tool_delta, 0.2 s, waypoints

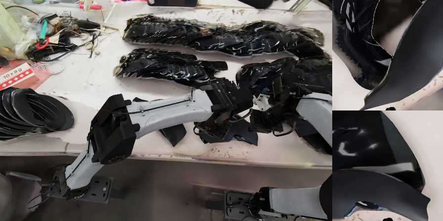R 320 629 243, -18 98 3, 98 18 -8, 0. L 173 621 230, 20 98 5, 80 -13 -58, 0. Camera 703, 2 89 45, 100 -2 0

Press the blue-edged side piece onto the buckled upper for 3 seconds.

R500500505500500500500 L501501507500500500500
